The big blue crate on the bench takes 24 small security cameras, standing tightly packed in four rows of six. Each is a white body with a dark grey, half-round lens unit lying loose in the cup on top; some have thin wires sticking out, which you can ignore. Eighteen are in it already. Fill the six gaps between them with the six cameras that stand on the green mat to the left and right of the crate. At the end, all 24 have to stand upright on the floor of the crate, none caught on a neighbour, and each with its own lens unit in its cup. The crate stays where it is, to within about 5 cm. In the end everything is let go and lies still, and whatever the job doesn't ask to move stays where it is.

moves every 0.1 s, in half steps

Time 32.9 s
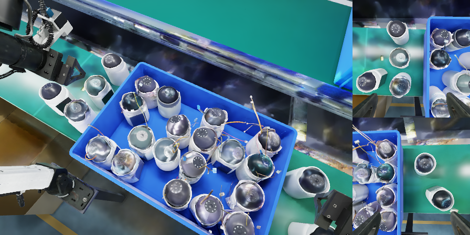C565 R582608250521588542587503451094 L429607338523587543588500453094

R514512511498504501500 L477510507496496502500
R528524522498506501500 L453522513495490503500
R553546541495512503500 L414544525487480506500
R570564555492520502500 L391562532481474507500
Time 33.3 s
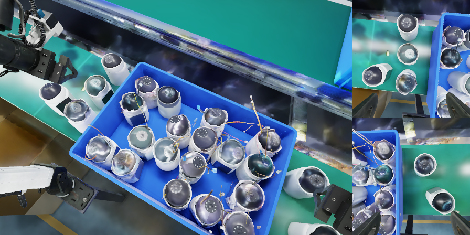C565 R585613253519590539587503450094 L419610340516589542593500463094

R584580564490528502500 L381574539476468505500
R589588566489532501500 L377582540473466504500
R579586560493532499500 L387588538474468501500
R571584552494532496500 L393590535475468503500
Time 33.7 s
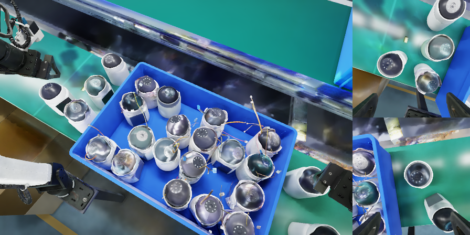C565 R597627262520593529579502439094 L399624346506595530599498485094

R556574540496528495500 L414588528479474501500
R548566535498524496500 L427582524483478501500
R534556526498518496500 L449570518489484501500
R527548520500514496500 L460558514493488503500
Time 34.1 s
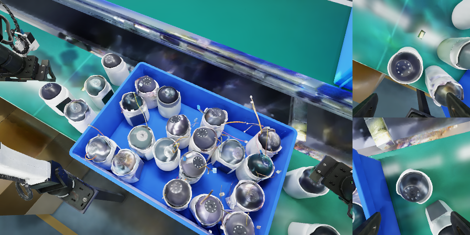C565 R603638266523594525573500432094 L388636350503598522600498497094

R522540518502510495500 L476548514499494503500
R519534517504508494500 L483542515
R520534519506506493500 L485540516504496503500
R518534520506504493500 L487538519505496502500
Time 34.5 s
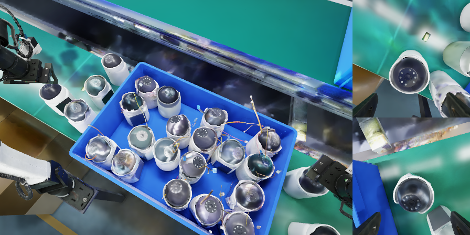C565 R604643268525593526572500431094 L386642352502597523600499498094

R514526516504504494500 L489530514
R512516512502504495500 L491516509
R509510509 L491508504
R507510506 L493510499
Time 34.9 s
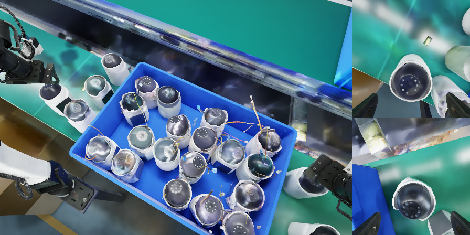C565 R606644269527592528572500431094 L386644354501597526600500498094

R504510505 L494510496
R504512503 L495510494
R503512501 L495510494
R502508499 L497508495
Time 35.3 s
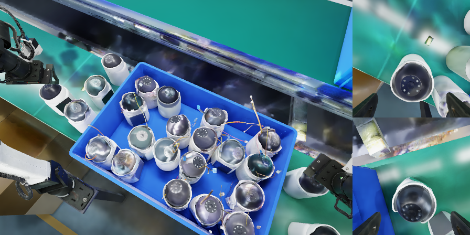C565 R606645270527592527571500430094 L385644354501597525600500499094

L498506496
hold
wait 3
R499504503 L502506499
R500510504502500499500 L502510499
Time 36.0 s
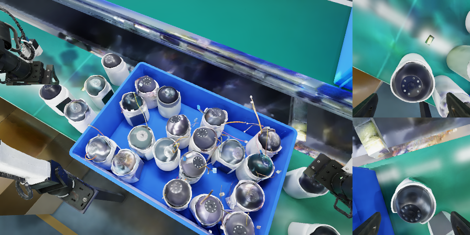C565 R606645270528592527571499429094 L385645353501597524600499500094

R501516506 L500514500
R503520505504500498500 L500514504
R503514507 L499512507
R503512507 L498512510
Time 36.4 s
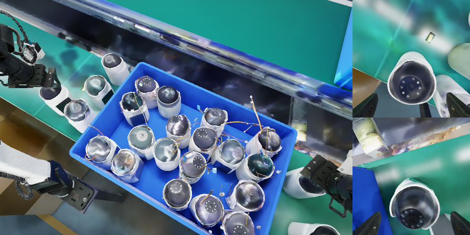C565 R606649270528592527571500429094 L385648352501597522600499500094

R505510506 L498512510
R503512505 L500514509
R502516504 L499516507
R502516504 L499516507
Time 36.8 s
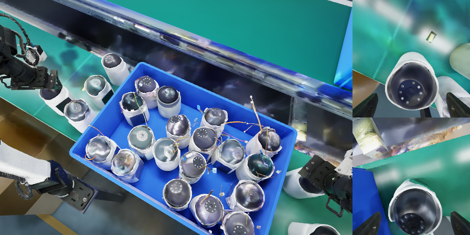C565 R606651270528592528571500429094 L385651352501598522600499500094

R502516504 L498514510
R502516504504500498500 L498514510505502502500
R502510504 L499508512505502502500
R501510502 L499508507
